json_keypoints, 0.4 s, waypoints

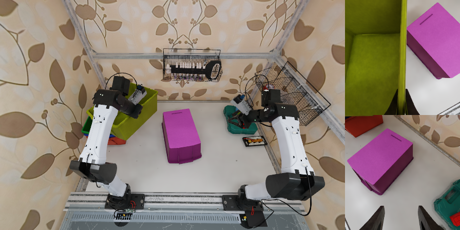R 320 -241 316, 46 58 -68, 77 -64 -3, 46. L 341 230 336, 48 -23 -85, -49 -87 -4, 8. Camera -146 47 888, 65 2 -76, 1 -100 -1
{"right": {"points": [264.7, -310.0, 397.0, 294.3, -219.7, 316.6, 345.1, -262.2, 314.9]}, "left": {"points": [283.0, 257.6, 437.2, 333.7, 217.9, 335.0, 347.3, 242.2, 336.1]}}

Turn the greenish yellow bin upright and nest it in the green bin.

{"right": {"points": [264.8, -310.0, 397.1, 294.2, -219.5, 316.7, 345.7, -262.6, 315.0]}, "left": {"points": [385.6, 356.0, 437.9, 457.3, 358.0, 341.2, 457.7, 377.8, 344.0]}}
